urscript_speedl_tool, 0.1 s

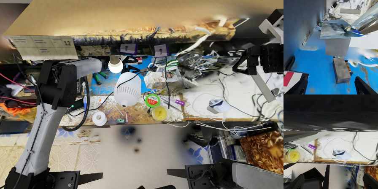R 333 257 253, -3 88 47, 100 0 6, 95. L -7 517 502, 96 26 12, 13 -4 -99, 77. Camera 560, 3 86 51, 100 -4 0

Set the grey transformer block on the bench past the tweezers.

speedl(in_tool([0.000, 0.000, 0.000, 0.00, 0.00, 0.00]), a=5) # right
rq_move(0) # right
speedl(in_tool([-0.020, 0.015, 0.022, -0.06, -0.09, 0.03]), a=5) # left
rq_move(46) # left
